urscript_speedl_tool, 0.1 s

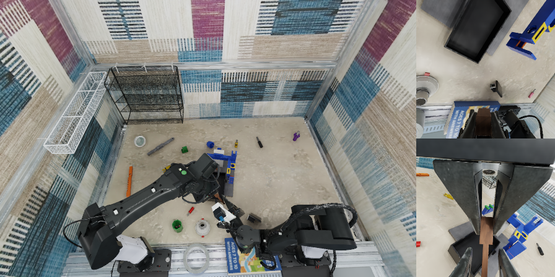R 33 764 292, -45 6 89, 79 -45 43, 29. L 9 742 313, 41 90 16, 79 -44 43, 13. Camera 915, -2 79 62, 100 2 0

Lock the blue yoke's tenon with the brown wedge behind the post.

speedl(in_tool([-0.001, -0.007, -0.050, 0.04, 0.02, -0.01]), a=5) # right
rq_move(174) # right
speedl(in_tool([0.000, 0.000, 0.000, 0.00, 0.00, 0.00]), a=5) # left
rq_move(255) # left
